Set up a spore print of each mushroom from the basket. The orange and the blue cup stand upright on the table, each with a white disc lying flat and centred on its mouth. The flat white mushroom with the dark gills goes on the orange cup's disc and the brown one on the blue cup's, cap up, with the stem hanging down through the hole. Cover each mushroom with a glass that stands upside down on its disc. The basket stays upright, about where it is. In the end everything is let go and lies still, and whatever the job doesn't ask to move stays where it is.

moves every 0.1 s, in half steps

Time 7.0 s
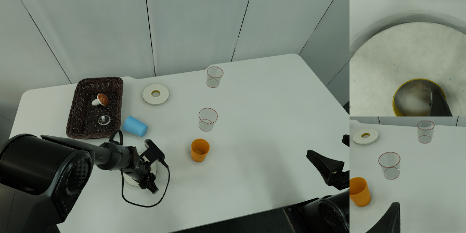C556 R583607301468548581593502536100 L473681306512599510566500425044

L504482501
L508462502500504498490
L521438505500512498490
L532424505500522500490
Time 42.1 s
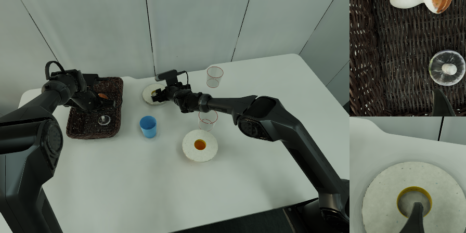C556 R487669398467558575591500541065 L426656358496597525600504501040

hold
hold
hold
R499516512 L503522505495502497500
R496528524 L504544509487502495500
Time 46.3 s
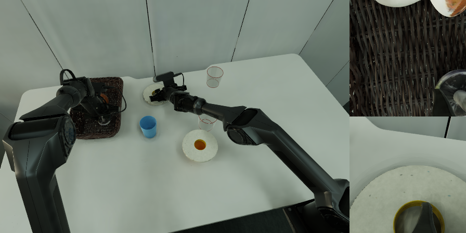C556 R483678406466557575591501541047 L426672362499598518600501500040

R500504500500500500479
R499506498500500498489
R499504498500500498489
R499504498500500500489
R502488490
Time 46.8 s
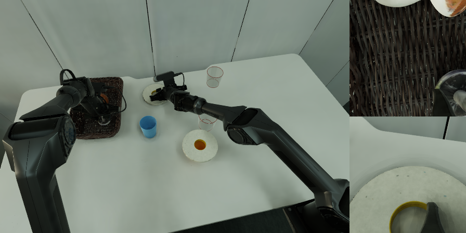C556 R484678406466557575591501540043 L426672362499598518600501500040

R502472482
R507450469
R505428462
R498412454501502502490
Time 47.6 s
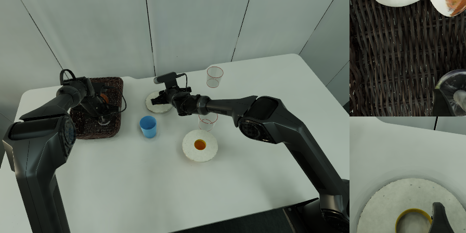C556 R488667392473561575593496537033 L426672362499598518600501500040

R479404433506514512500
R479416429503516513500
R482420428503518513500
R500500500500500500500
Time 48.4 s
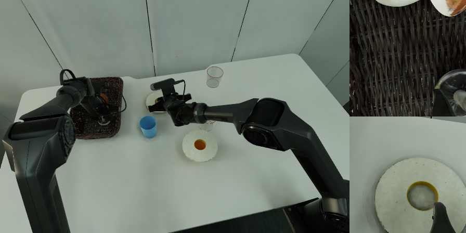C556 R488665382480562576595492532032 L426672362499598518600501500040

R485462501504500509500
R495480511493502513532
R508496520480504514532
R505510532478502515520
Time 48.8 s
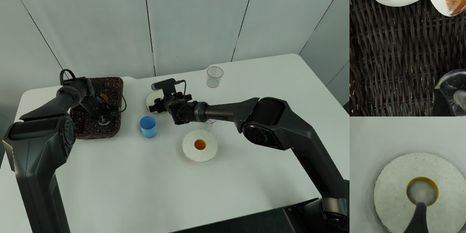C556 R489667383479566572595495531062 L426672362499598518600501500040

R498514545484502515500
R490506535493500513500
R481502528498498510500
R474498525500498510500
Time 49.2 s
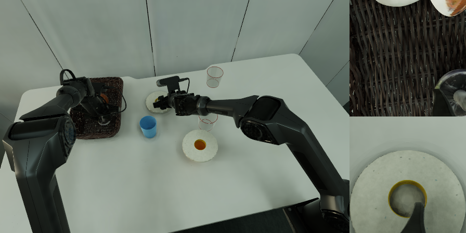C556 R492672388480570569596498529063 L426672362499598518600501500040

R473488520502498511500
R477488521502498511500
R478488524502498511500
R479486522502500511500
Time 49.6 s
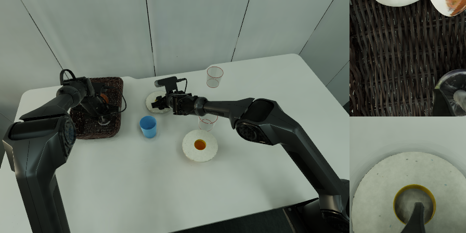C556 R490675390479570568595499530063 L426672362499598518600501500040

R481484520502500511500
R481482518502500509500
R481482518504500509500
R481482518504500509500
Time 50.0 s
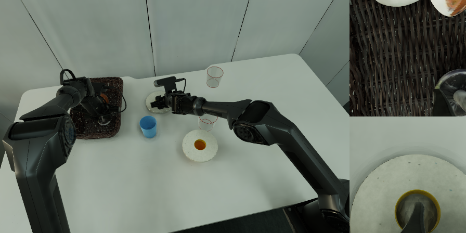C556 R489677392479570568595500530063 L426672362499598518600501500040

R485482519502500509500
R485482519502500509500
R486478515502500509500
R487476511502500509500
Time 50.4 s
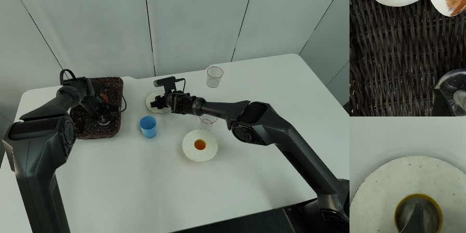C556 R488678393478571567595500531063 L426672362499598518600501500040

R487474511504502509500
R487472511504502509500
R488472509504502509500
R489470510504500509500
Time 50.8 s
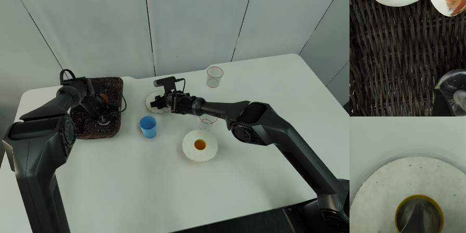C556 R488678393478570568595500530063 L426672362499598518600501500040

R489474510503500507500
R490476508503500505500
R493480504
R496490501
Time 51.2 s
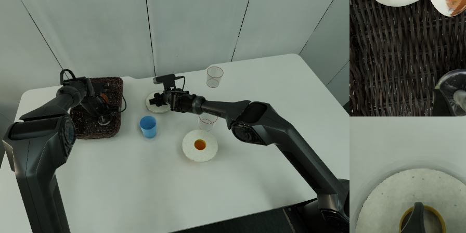C556 R487675394477569569595502530063 L426672362499598518600501500040

hold
hold
hold
hold
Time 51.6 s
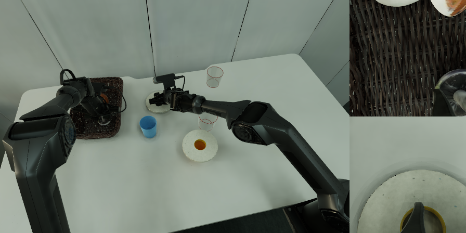C556 R487675394477569569595502530063 L426672362499598518600501500040

R509510498499500498500
R515514497497500495500
R515518495496500493500
R515520495496498493500
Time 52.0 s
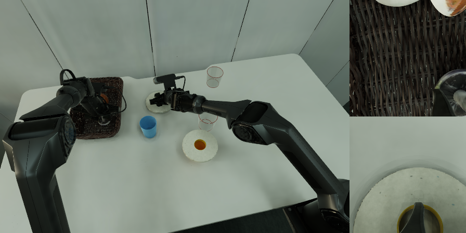C556 R487676394477569568595502530063 L426672362499598518600501500040

R514520495497500495500
R511524496
R507524496
R507526497
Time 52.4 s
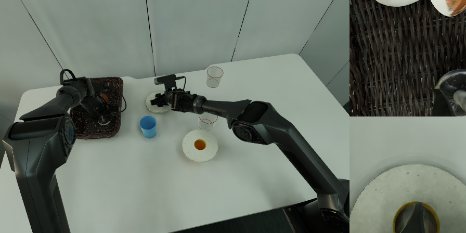C556 R488676394478570568595501530063 L426672362499598518600501500040

R507530497
R505528495
R505522495
R503518495
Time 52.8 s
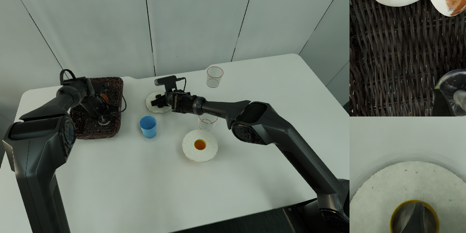C556 R489678394478570568595501530063 L426672362499598518600501500040

R503518495
R503518495
R503518495
R503516495
R503512497
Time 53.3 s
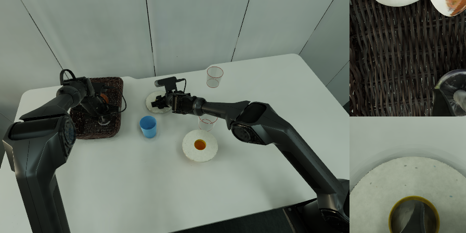C556 R489679394478570568595500530063 L426672362499598518600501500040

R502506499
hold
hold
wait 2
R500502500499500498467
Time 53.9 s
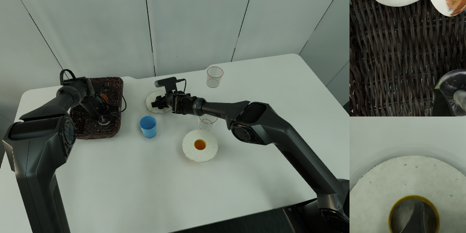C556 R489680394478570568595500530057 L426672362499598518600501500040

R500504498499500498467
R502502500499500498480
R504506499499500498487
R504504499500500498488
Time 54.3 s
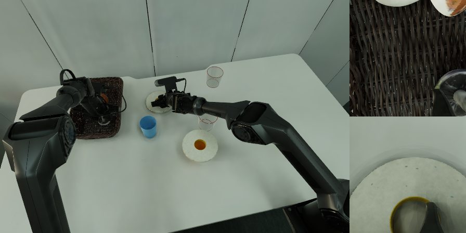C556 R489679394478570567595501530044 L426672362499598518600501500040

R502504499500500498488
R504486499
R504466501
R501440494
R496414491500498500490
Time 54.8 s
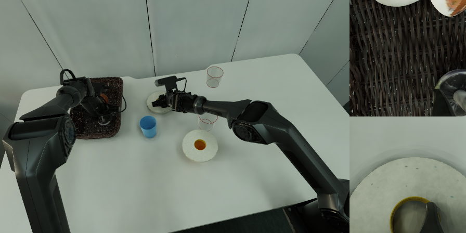C556 R490677393480572566595498531044 L426672362499598518600501500040

R490394481
R480386471503494505490
R474396451504492507490
R473408438503490507490
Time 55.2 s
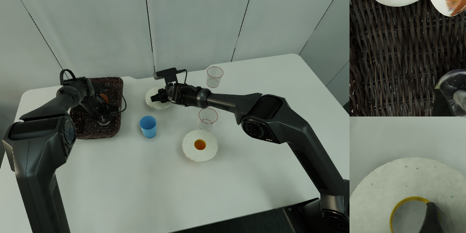C556 R490664388479572566594498533044 L426672362499598518600501500040

R474420428503488507490
R472424426503488507490
R471432423504488507490
R467436420504486509490
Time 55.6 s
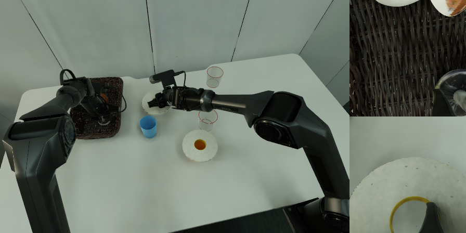C556 R488657376476573563592497539044 L426672362499598518600501500040

R470446419504486509490
R469454423504488511490
R471462446504490511490
R473468457504492511490
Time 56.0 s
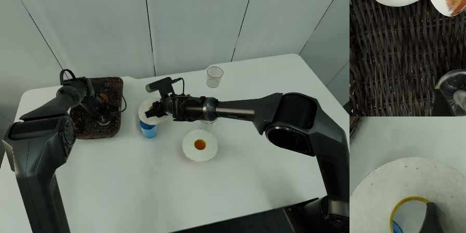C556 R486655365472573562590497544044 L426672362499598518600501500040

R476470462504492511490
R478470470504494511490
R478472470504494511490
R478474472504494511490
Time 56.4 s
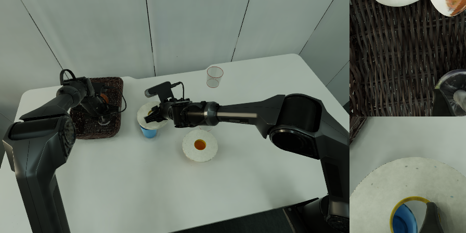C556 R485655361470573562589497546044 L426672362499598518600501500040

R477474474504494509490
R477474476502494509490
R478474479502496511490
R480474481502496511490
